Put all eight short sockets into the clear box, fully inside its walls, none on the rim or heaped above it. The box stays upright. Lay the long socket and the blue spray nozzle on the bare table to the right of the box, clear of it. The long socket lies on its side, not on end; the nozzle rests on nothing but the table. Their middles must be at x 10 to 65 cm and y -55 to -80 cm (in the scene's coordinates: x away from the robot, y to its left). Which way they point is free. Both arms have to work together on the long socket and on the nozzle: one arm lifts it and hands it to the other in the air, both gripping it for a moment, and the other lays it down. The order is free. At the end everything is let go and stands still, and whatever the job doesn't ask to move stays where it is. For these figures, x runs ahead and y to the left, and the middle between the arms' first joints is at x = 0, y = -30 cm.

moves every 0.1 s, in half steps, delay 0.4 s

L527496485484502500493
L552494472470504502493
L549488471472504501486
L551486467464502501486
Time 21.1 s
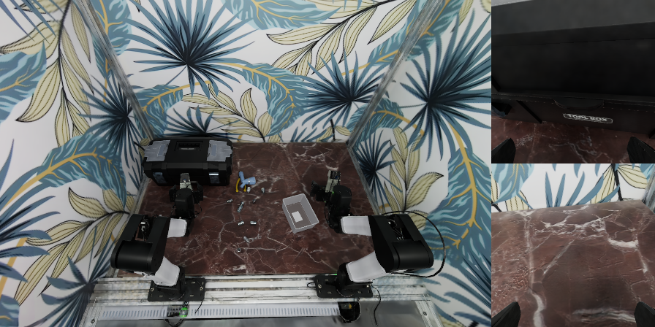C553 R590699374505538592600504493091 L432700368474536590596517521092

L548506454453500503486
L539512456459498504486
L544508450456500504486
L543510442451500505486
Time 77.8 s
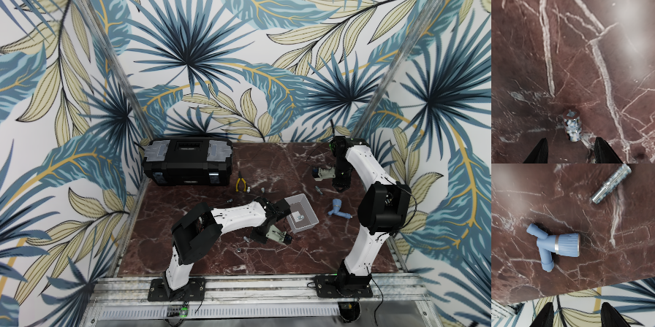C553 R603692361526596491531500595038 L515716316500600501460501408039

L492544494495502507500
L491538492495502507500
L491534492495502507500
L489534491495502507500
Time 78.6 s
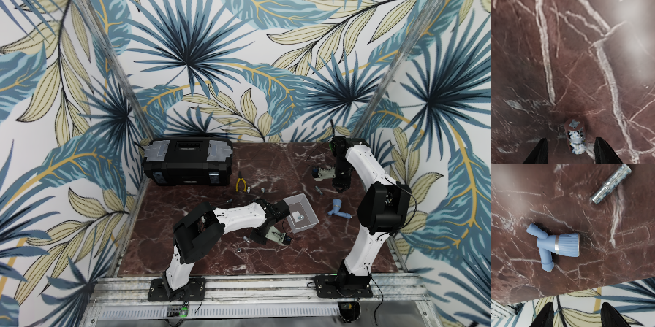C553 R603692361526596491531500595038 L516720317500600501458501409039

L503500500499500498486
L502498499499500498487
L502498499500500500489
L502498499500500500490
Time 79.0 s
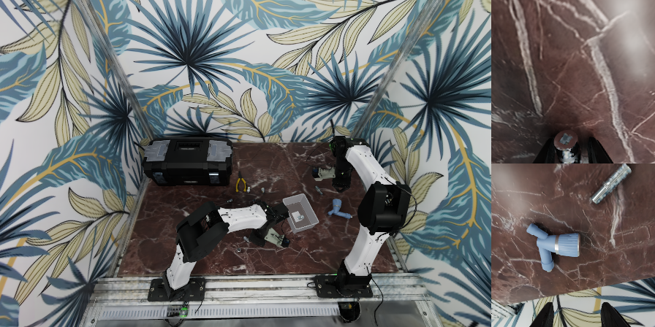C553 R603692361526596491531500595038 L515724316498600500458499409025

L500498500500500500494
L500498500500500500494
L500498500500500500494
hold
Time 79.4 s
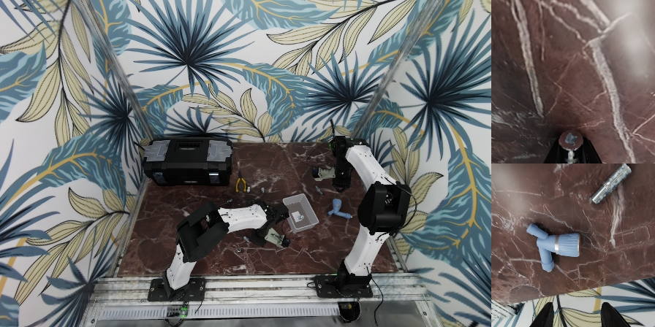C553 R603692361526596491531500595038 L515724316498600500458499409016

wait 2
L510452505502494496490
L519406510503488492490
L541370523508478485490
L556350531512470477490
L568358539510464475490
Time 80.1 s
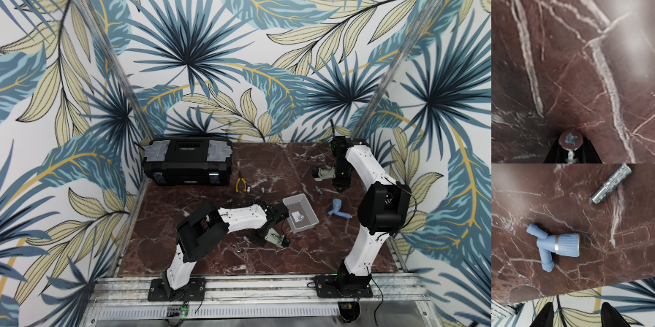C553 R603692361526596491531500595038 L515723316498600500458499409016

L573374543509462477490
L573414543504464480490
L569462538500466487490
L563496533496470493490
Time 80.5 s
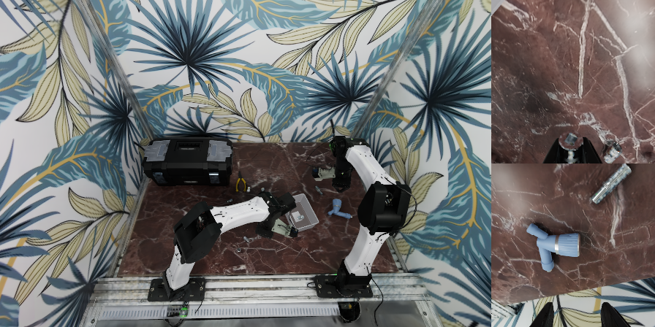C553 R603692361526596491531500595038 L523707321506600505466507406016

L544504521496478495490
L550502525501478492490
L560502530502478487490
L578506542504476483490
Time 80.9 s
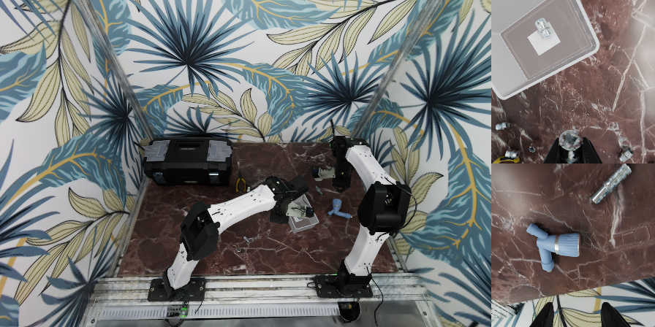C553 R603692361526596491531500595038 L537693330518598512484515402016

L561510532502480487490
L559520529503480485490
L563528531504480483490
L576534540506478479490
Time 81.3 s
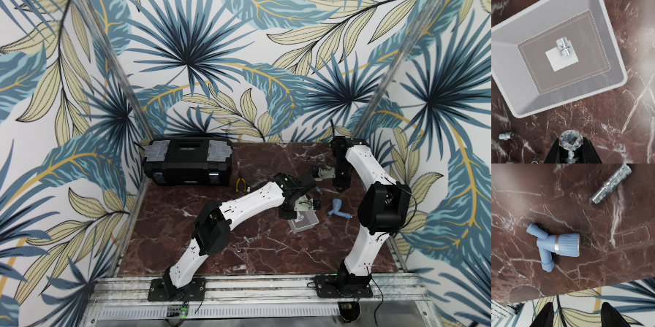C553 R603692361526596491531500595038 L544694335521597513492515401016

L567524532507482481490
L555530527504482480490
L544528521506482479490
L544532521506484479490
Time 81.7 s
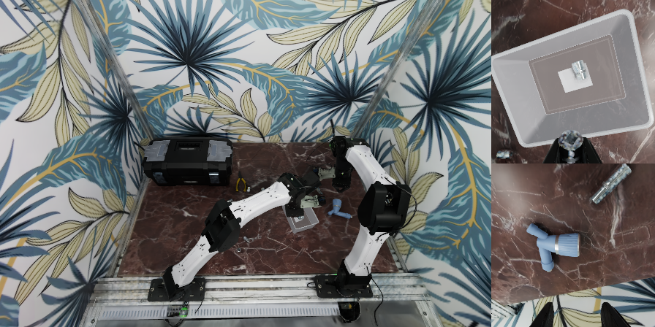C553 R603692361526596491531500595038 L552699339523596515501515401016

L537532516506486482490
L536518517507488481490
L530518514507488484490
L528514511505490485490
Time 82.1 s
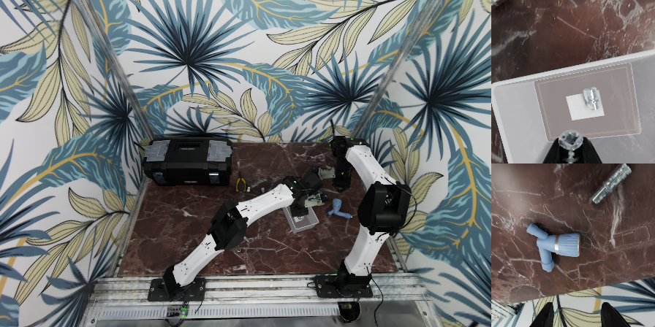C553 R603692361526596491531500595038 L557706342527595517510515402016

L526506512507490486490
L525498510507492486490
L521500509507492486490
L519504507505494488490
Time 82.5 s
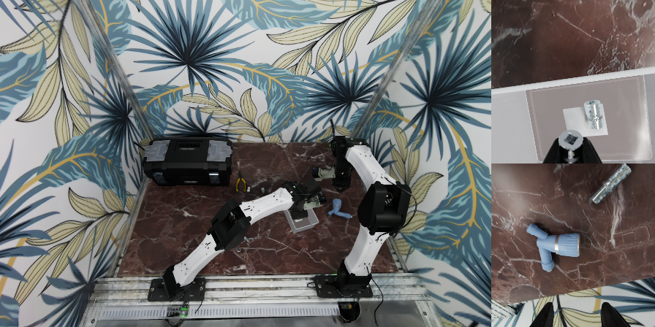C553 R603692361526596491531500595038 L559713343530594519515515402016

L519502507505492488490
L523488509507494486490
L521486509508494488490
L518484509507496489490
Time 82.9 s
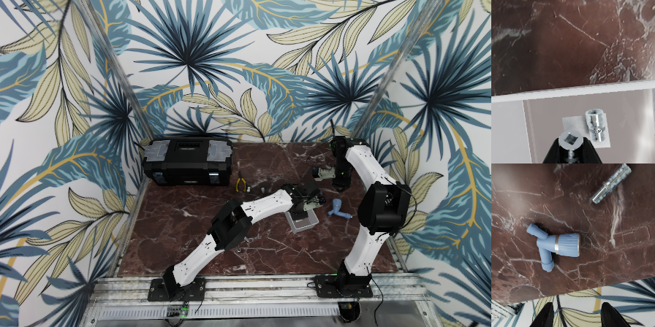C553 R603692361526596491531500595038 L560717343531593519517515403016

L515482505506496492514
L515480505506496492512
L515478505506496492509
L514480504505498493500
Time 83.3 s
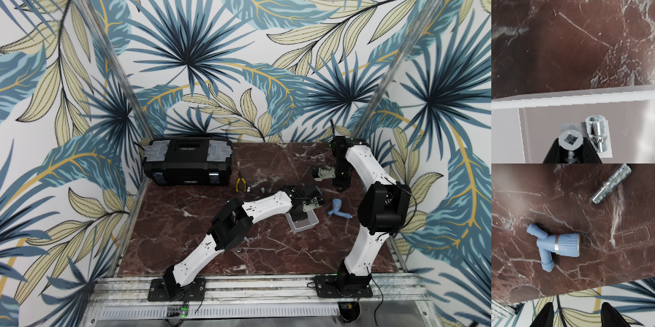C553 R603692361526596491531500595038 L560718344533592520519515403016

L510482502503498495500
L505484503
L503486503
L501486502
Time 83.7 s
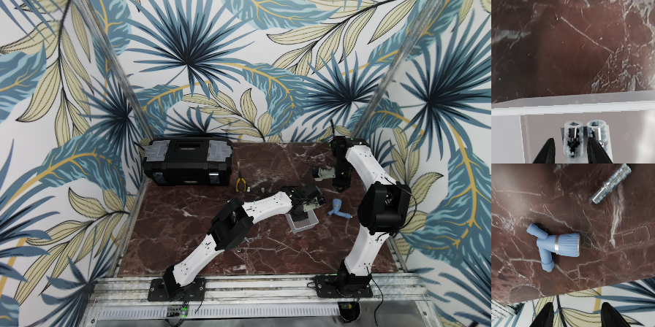C553 R603692361526596491531500595038 L561718344534592522520515403028

L501488502
L501490502
L500494500
hold
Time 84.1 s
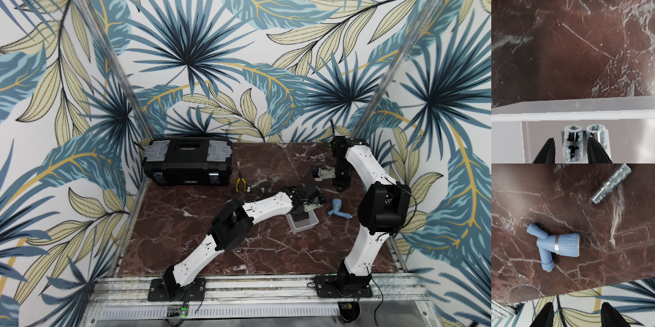C553 R603692361526596491531500595038 L562717344535591523521516404028

hold
hold
L500454500
L500408500
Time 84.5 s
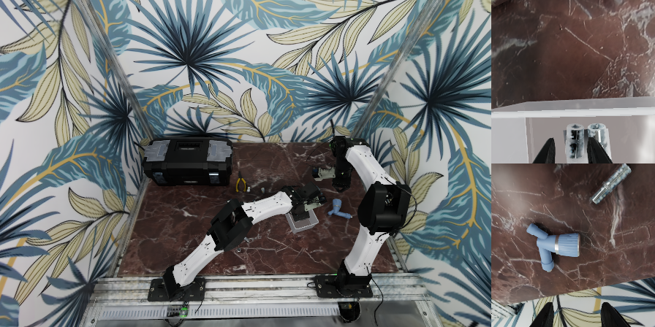C553 R603692361526596491531500595038 L562716344536591523521516404028

L490374495502510506500
L476370487502520514500
L439422465499528527512
L409476449496534535512
L397526443492534541507
L401532448494536536500
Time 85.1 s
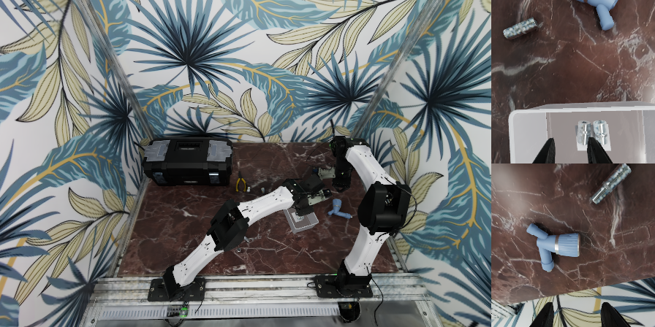C553 R603692361526596491531500595038 L565701346539589525521518404028

L410520459498536528500
L415514462499534524500
L416508463500536521500
L416510466498536523500
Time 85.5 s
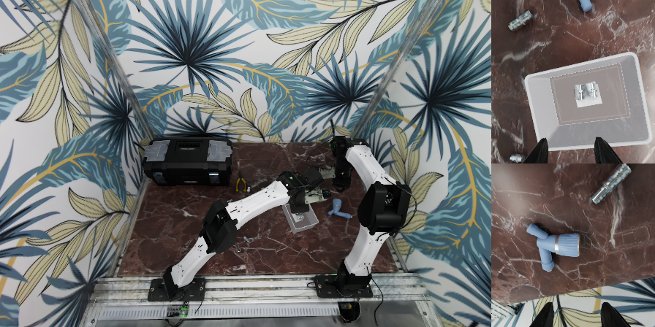C553 R603692361526596491531500595038 L553692339530593520503520402039

L419514469497534521500
L417526468495536522500
L412534462494538524500
L416538463493536522500
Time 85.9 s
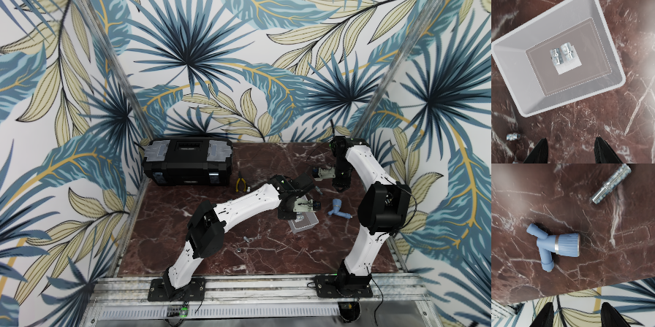C553 R603692361526596491531500595038 L540691332523596516485520403039

L423544465493536519500
L426550469493538519500
L432554469491536518500
L436558471491538518500
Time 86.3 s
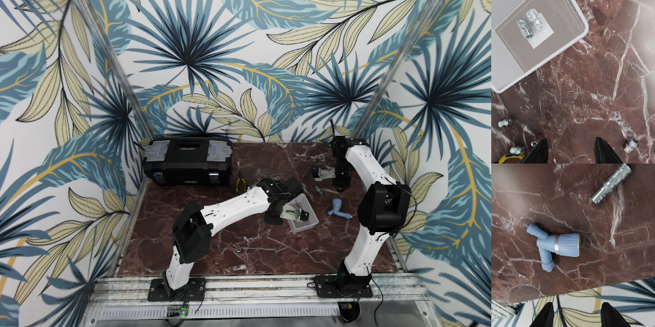C553 R603692361526596491531500595038 L529693327517598513471517406039

L438558471492536515500
L443556473490534513500
L459542483492526509500
L467536486494524508500
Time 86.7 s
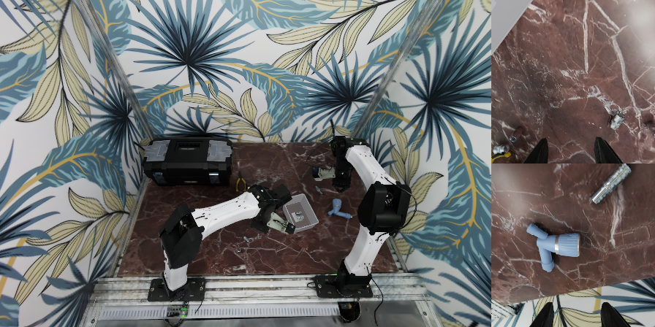C553 R603692361526596491531500595038 L516700321508599508453511413039

L469532485492522506500
L466534482491520508500
L467530483491516508500
L473528486491514508500
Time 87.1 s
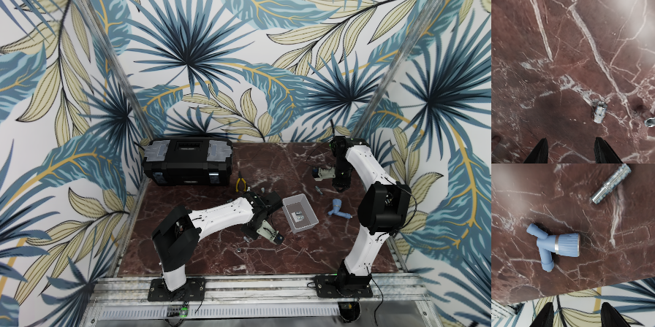C553 R603692361526596491531500595038 L509706318504600505441507419039

L474526485491512508500
L476524487491512508500
L473522486491510508500
L473522486491510508500
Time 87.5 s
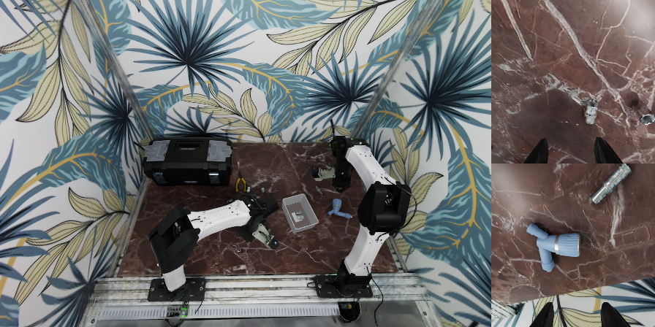C553 R603692361526596491531500595038 L505709317502600504435505424039

L476520487491508508500
L480518488491506508500
L482516489492504506500
L484514490492504506500
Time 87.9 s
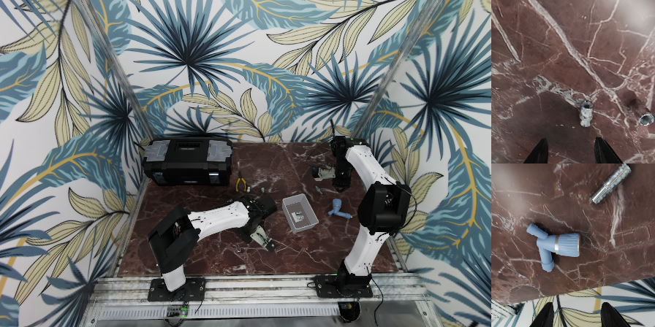C553 R603692361526596491531500595038 L504711316502600504432504427039

L484514490492504506500
L484512490492502506500
L484512490492502506500
L484512490492502506500
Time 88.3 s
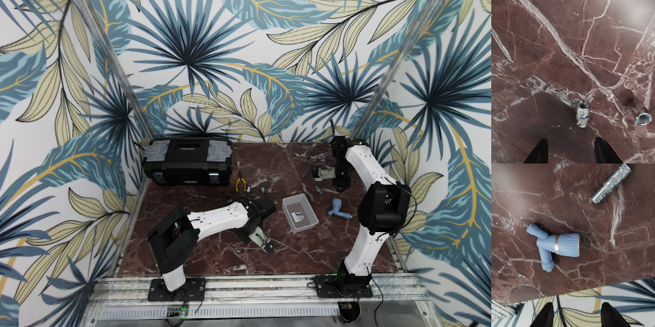C553 R603692361526596491531500595038 L503712316501600504431504428039

L487510490492502506500
L489508491493502504500
L494508492493500504500
L496508493
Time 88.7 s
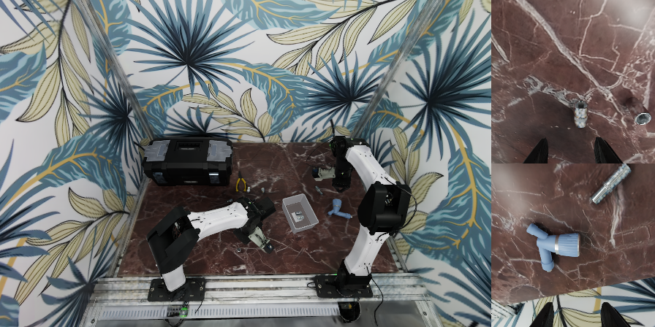C553 R603692361526596491531500595038 L502712316501600503430503429039

L499506496
L500504497
hold
hold
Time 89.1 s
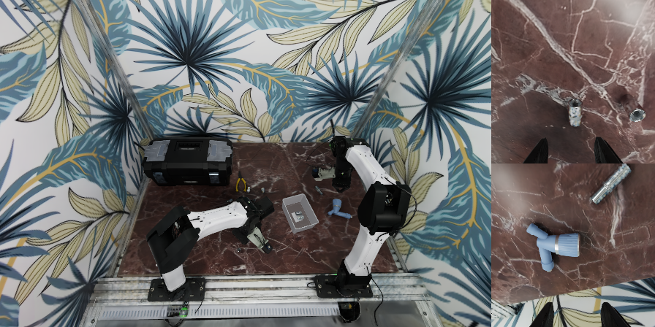C553 R603692361526596491531500595038 L501713315500600501430501429039

hold
L503500503
L503498503
L503498503
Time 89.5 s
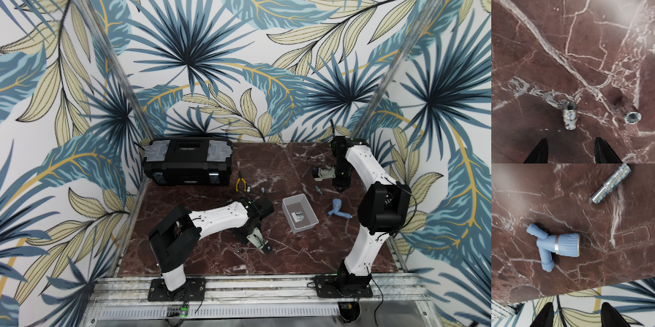C553 R603692361526596491531500595038 L501713314498600499430498429039

L503498503
L504498502
L504498502
L503514503
L503528503502496499500
L501538504
L498538501
L498534501
L501528502
L501528502
L498526501
L498526501
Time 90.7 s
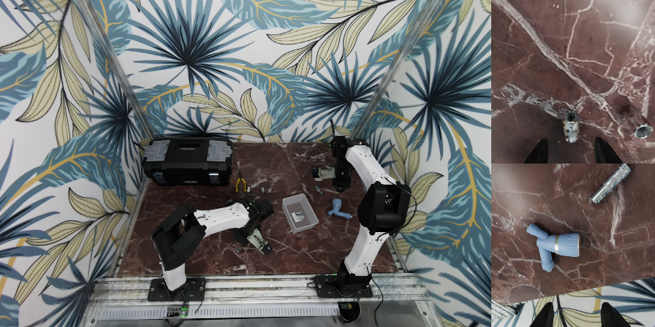C553 R603692361526596491531500595038 L501717315498600499430498429039

L497526500
L497522500
L496516498
L497510500
